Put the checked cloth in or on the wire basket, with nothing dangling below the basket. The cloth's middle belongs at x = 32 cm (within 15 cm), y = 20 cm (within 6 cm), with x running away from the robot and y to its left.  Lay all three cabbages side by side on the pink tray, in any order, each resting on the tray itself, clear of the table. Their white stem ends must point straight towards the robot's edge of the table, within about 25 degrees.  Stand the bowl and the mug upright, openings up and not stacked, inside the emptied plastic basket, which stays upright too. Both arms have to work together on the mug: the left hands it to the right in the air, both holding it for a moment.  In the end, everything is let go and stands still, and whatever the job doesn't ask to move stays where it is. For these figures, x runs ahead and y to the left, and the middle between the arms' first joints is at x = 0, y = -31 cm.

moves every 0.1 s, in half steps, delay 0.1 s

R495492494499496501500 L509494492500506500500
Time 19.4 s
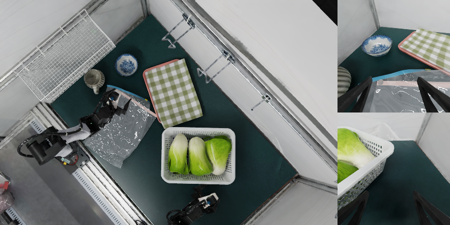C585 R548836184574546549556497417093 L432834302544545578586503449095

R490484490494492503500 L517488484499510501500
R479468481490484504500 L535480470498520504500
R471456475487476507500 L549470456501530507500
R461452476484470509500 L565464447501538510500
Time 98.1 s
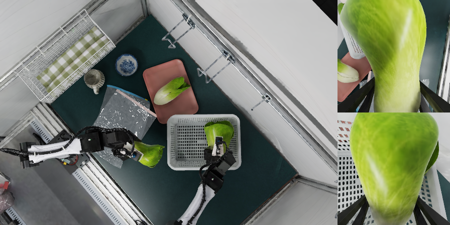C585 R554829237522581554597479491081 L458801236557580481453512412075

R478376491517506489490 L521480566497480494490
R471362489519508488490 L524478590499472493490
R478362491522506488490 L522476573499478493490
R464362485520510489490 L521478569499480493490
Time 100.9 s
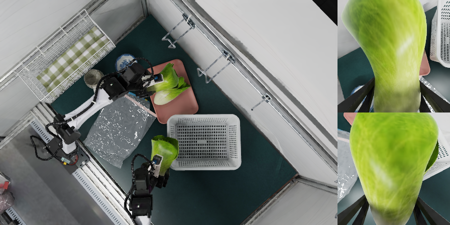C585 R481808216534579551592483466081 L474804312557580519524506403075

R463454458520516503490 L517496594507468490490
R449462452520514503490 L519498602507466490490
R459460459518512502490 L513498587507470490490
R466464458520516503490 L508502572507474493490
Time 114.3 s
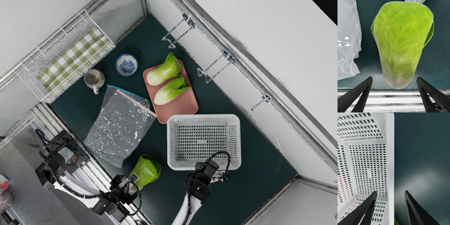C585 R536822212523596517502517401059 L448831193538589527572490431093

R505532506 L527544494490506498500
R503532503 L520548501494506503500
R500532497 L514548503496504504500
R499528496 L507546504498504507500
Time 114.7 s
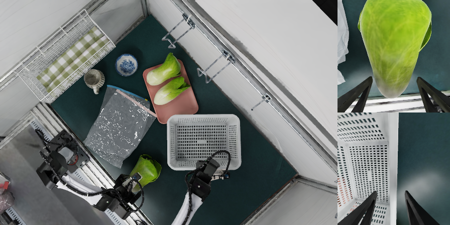C585 R537825214524595519503518402059 L453835192542588522570484431093

R497522494 L505542506498504507500
R496518493 L505542506498504507500
R493518493 L505544509498502507500
R493518493 L505546509498502507500
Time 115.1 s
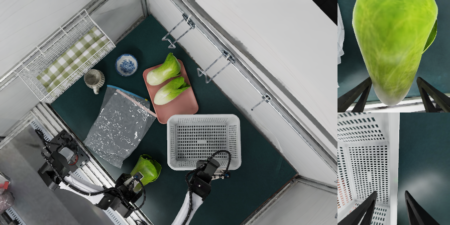C585 R538826214524595519503519402059 L453837192541588522570484430093

R492518491 L507544507500502506500
R493514493 L507536504
R496508496 L506532503
R499504499497500500474 L504528502
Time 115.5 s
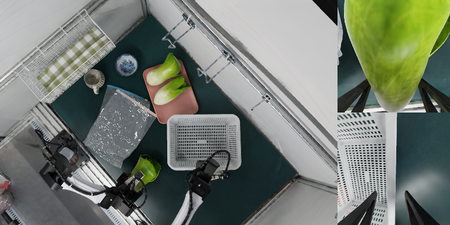C585 R537828213523596518503517402059 L454839193540589523570486430093

R499502499499500499474 L504528502
R499502499500500500486 L503528503
L503528503
L504524502
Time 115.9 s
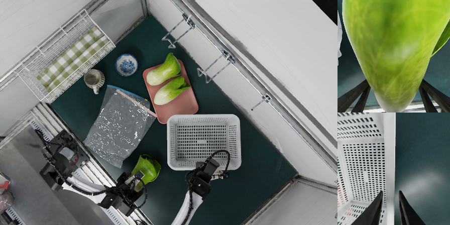C585 R537828213523596517503517401033 L454840194540589523570487430093

R501494501 L506514497
R500496500501500499467 L504504493494502500460
R500496500501500499467 L504500493496502498460
R499496499499500499487 L500500494497502500460
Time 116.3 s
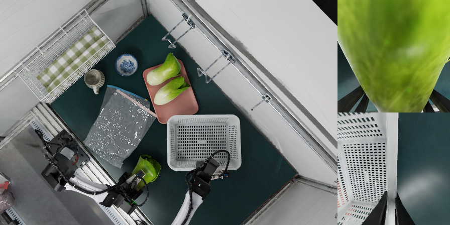C585 R537828213523596518503518402014 L454843194539589522570486430085

R499498496497500500487 L497500497499500501460
R500498494497500500487 L496500498500500503460
R502498493 L494500500
R500498494 L494500500
R499498496 L494500500
R499498496 L496500501
R500498497
R500496497
R500496497
R500498497
R500498497
R500498497
R500498497
hold
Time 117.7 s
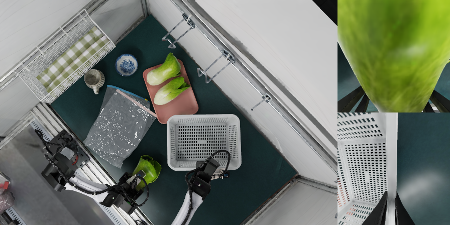C585 R537828214523596518503518402014 L455843193539589521570485430084

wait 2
R500502500 L499480501497500494490
R499504501 L498462504495500489490
L496434507488500481490
L495406513484498474490
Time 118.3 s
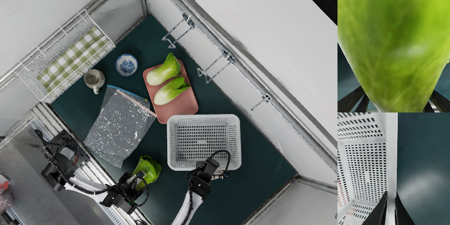C585 R537828213523596518503518402014 L454842193540590519570484430084

L498412513487498474490
L502414517489498474490
L501424521491496476490
L509428544495500483490
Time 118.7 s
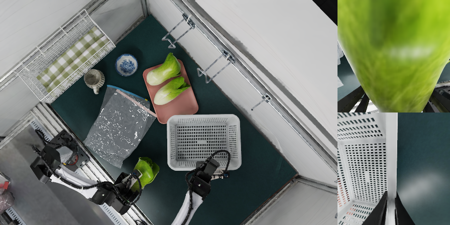C585 R537828213523596518503518402014 L454829193549586511567471432084

L521424563498502486490
L522440559500504489490
L528444559505508490490
L534440559507512490490
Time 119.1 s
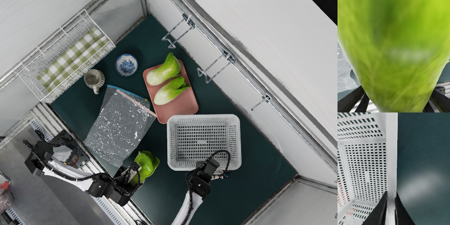C585 R537828213523596518503518402014 L455823201550586510568468433084

L543430572507512487490
L536436556506512486490
R496502490 L534438553507514487490
R493500481501502501490 L536440556509514486490
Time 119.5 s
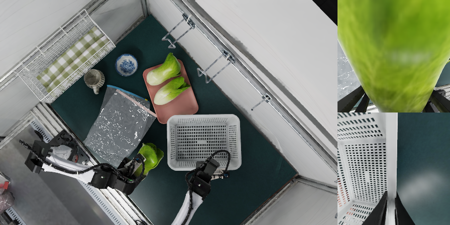C585 R537828213523596518503518402014 L459818211550586511566470431084

R488500473 L543434572510512485490
R489500474 L536442559510510485490
R487498466 L536446556512510486490
R486496461 L541448561512512486490
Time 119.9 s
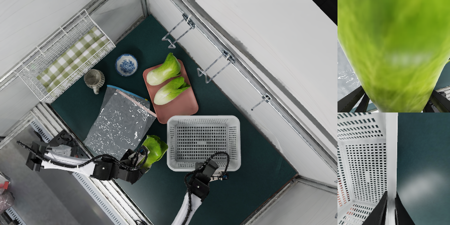C585 R536828212524595519502519402014 L463813221551585511563471428084

R482496454497500503490 L549446575513510485490
R483496461 L542456562512508486490
R483498461 L542462559513510488490
R481500460497498503490 L545462562513510488490
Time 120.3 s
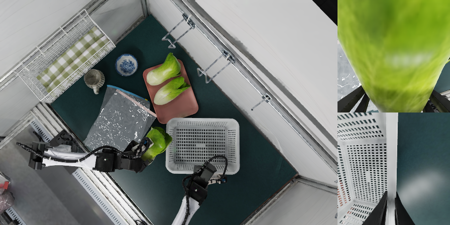C585 R535828209524595519501520402014 L468809231553584513561473426084

R480500453 L553456579515508486490
R483500458496498504490 L543458564512508486490
R484500460496498504490 L545460562512510486490
R484502460496496504490 L546464567513512488490
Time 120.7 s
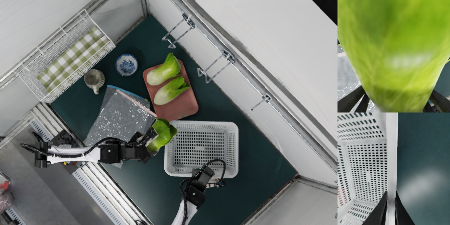C585 R533828205525595519499520402014 L473807241554583514560475424084

R482504454496496504490 L554464581515512486490
R484502460496496504490 L543466564515510486490
R484502463496496504490 L545470562515512486490
R484504463496496504490 L552470567513514485490
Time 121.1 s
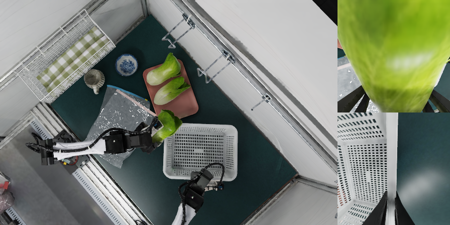C585 R531828202525595519498520402014 L477806251554583515557477421084

R481504460496496504490 L560468584515516483490
R484504463496496504490 L549470569513512485490
R487504471496496504490 L552476564513514485490
R491504478496494504490 L560480561515518486490
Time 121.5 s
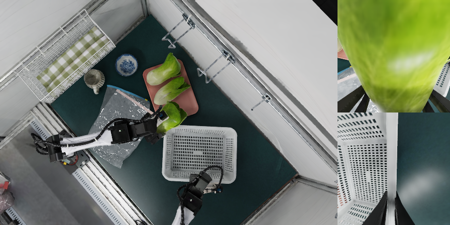C585 R530828199525595519497520402014 L482807262554583515554479419084

R492504480496494504490 L569486573515520486490
R492504480496494504490 L553486565515516486490
R492504480496494504490 L549498558514516489490
R491502481496494504490 L554506551514520489490
